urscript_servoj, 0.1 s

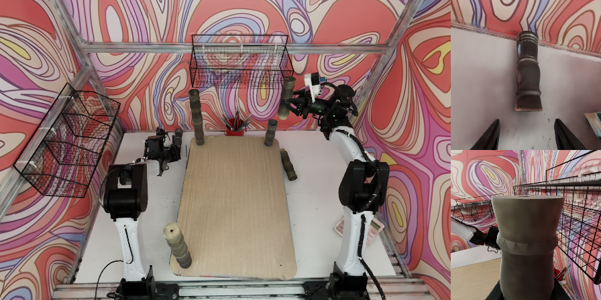R joints -3 129 116 27 -76 20, 557 -167 359, 28 96 6, 95 -28 -12, 35. L joints 1 125 77 12 9 -12, 572 286 52, 79 -15 -60, 2 -96 26, 55. Camera -112 61 894, 63 -2 -78, -2 -100 1
servoj([-0.0519, 2.2569, 2.0177, 0.4792, -1.3300, 0.3457]) # right
rq_move(155) # right
servoj([0.0112, 2.1891, 1.3417, 0.2068, 0.1611, -0.2084]) # left
rq_move(99) # left

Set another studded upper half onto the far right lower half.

servoj([-0.0357, 2.4259, 2.1579, 0.8364, -1.3943, 0.5753]) # right
rq_move(173) # right
rq_move(98) # left
